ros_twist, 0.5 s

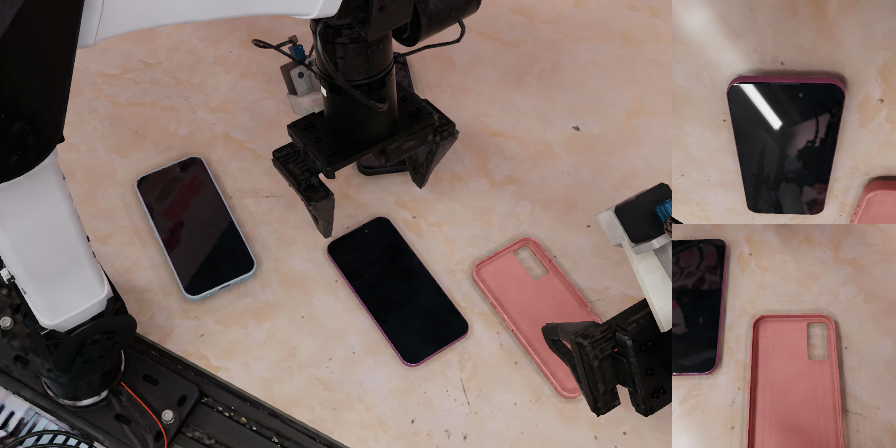R 213 -67 110, 36 64 -68, 85 -52 -4, 93. L 229 145 93, -14 -19 -97, 86 -51 -3, 92. Camera -123 -10 702, 45 24 -86, 47 -88 0

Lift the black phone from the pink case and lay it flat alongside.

right_twist: {linear: {x: 0.000, y: 0.000, z: 0.001}, angular: {x: 0.00, y: -0.01, z: 0.00}}
right_gripper: {position: 0.093}
left_twist: {linear: {x: 0.000, y: -0.001, z: -0.001}, angular: {x: 0.00, y: 0.00, z: 0.00}}
left_gripper: {position: 0.093}
